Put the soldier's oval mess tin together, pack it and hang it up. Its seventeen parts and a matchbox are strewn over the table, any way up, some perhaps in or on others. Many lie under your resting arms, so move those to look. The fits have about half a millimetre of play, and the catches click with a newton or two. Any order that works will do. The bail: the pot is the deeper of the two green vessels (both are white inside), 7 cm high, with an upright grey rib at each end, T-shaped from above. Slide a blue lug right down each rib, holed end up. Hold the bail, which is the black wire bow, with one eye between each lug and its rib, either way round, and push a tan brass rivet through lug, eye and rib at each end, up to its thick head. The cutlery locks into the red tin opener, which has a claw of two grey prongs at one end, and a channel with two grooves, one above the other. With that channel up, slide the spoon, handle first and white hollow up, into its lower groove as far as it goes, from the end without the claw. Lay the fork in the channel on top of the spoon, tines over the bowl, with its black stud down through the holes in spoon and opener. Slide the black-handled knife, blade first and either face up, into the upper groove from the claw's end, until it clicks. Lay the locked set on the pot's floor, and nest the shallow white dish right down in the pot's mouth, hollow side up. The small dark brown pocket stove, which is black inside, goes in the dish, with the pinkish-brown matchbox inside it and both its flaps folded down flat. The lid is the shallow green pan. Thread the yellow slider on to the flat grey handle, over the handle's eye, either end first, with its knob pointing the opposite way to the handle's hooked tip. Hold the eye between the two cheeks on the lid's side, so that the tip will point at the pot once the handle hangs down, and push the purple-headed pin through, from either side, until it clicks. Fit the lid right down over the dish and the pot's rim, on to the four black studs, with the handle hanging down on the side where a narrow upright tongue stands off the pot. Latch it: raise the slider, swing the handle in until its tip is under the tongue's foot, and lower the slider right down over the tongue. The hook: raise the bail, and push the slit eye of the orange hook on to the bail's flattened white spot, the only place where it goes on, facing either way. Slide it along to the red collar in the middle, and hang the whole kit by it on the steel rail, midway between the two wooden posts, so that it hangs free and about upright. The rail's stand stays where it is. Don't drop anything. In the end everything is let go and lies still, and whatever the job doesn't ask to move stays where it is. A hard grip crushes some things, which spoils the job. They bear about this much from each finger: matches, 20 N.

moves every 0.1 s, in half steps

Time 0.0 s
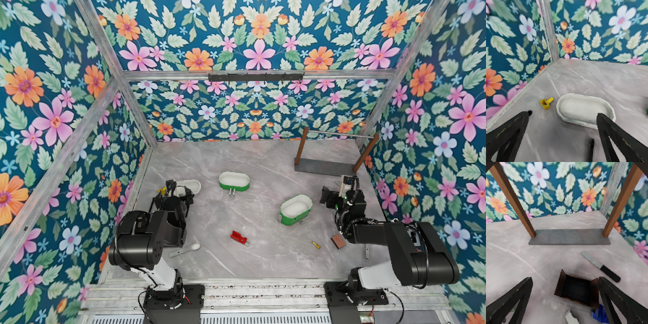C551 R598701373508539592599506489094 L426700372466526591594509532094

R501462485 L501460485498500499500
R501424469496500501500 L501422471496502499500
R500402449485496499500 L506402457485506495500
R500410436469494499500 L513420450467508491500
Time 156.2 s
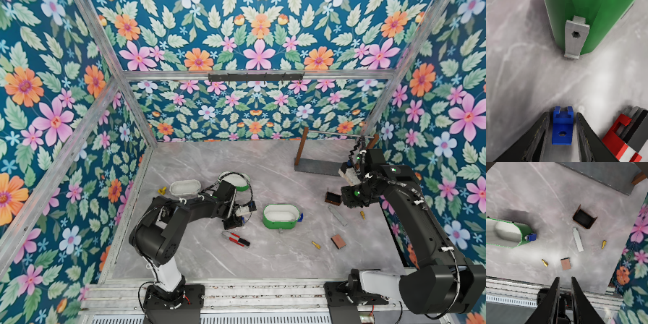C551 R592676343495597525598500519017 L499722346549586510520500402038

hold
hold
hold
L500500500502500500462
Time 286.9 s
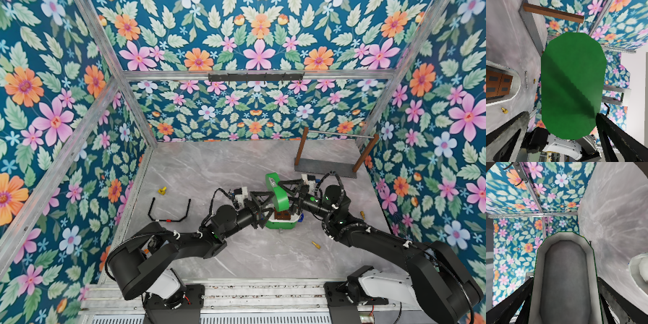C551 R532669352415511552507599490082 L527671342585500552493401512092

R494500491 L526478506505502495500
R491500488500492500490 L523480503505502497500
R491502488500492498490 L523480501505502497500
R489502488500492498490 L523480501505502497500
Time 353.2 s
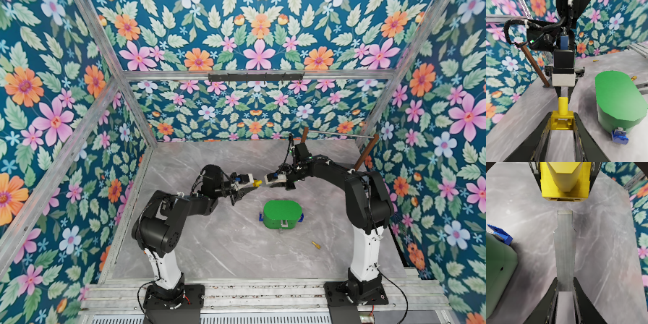C551 R529703379428570507477468592020 L514685369594518529522532408028

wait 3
L497504505497502503490
L494504508490504502490
L494506510488508503490
L495500514486510503490
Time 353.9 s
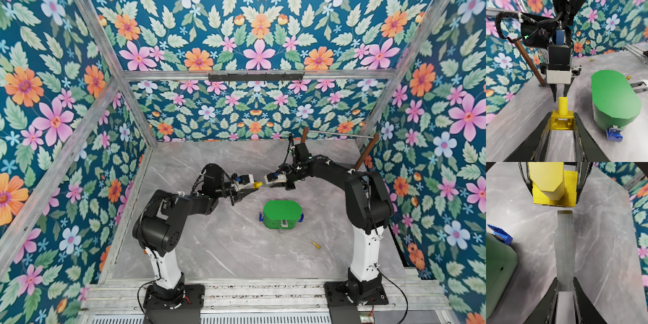C551 R529703379428570507477468592020 L515686368595520526520528406028

L495496515490508502490
L495496514495504503490
L497500507
L503500505
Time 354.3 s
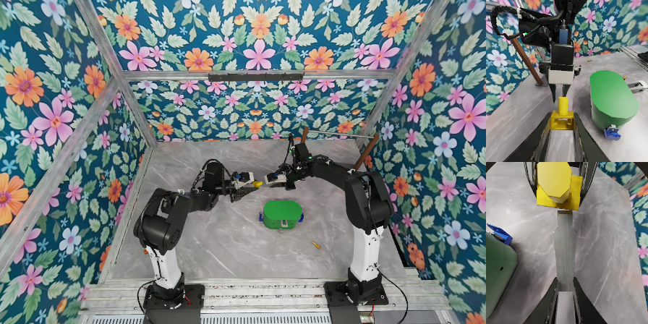C551 R529703379429570507477468592020 L515687369595521522517524404028

L504500507
L502500508
L498500511
L500500508
L500500508
L500500508
L500502508
L501502506
hold
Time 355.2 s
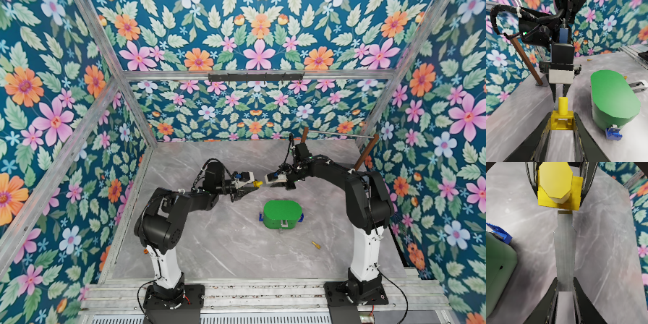C551 R530703379429570507477468592020 L515687369595521522516524404028

R497498497 L500502502
R497498497 L500504500
R498498499
R498498499
R496498499 L502504500
L502506500
L502506501504496499490
L504506501504494499490
L504508501506494499490
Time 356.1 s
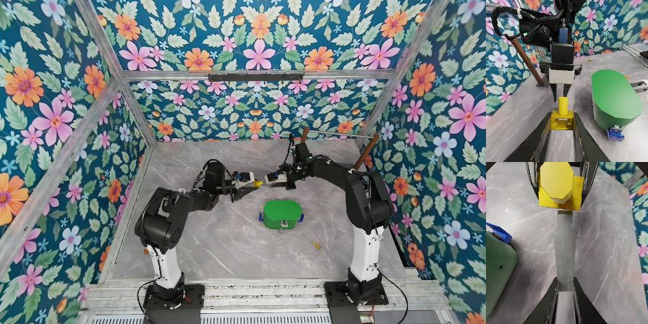C551 R530703379429570507477468592020 L515687370595521523517526405028

R495498497 L504508499504494499490
R495498497 L503506497
R495498497 L501506498
R495498497 L501506498
